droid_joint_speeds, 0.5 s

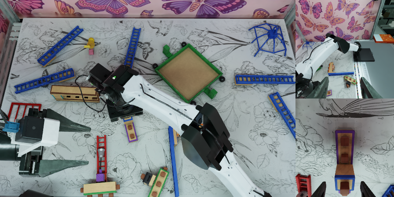R joints 52 140 127 -75 1 37, 298 75 60, 1 2 -100, 26 -97 -1, 54. L joints -15 58 90 -81 66 49, 106 115 430, 2 -95 -31, -100 -1 -4, 54. Camera 3 2 866, 40 0 -92, 0 -100 0

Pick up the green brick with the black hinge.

[0.33, -0.36, -0.45, -0.19, -0.02, -0.49, 0.40, 0.01, -0.11, 0.02, 0.02, 0.01, -0.01, 0.40]
